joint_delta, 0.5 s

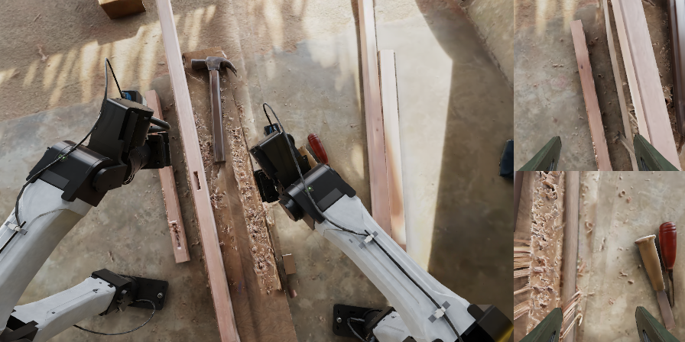R joints 45 102 88 -55 9 19, 310 -37 157, 36 14 -92, 41 -91 2, 69. L joints -18 81 73 -57 -17 -23, 331 256 200, 49 15 -86, 18 -98 -7, 69. Camera 148 -13 771, 26 5 -96, 12 -99 -1

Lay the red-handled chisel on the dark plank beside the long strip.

R378534493530431350501 L585460557401602630501
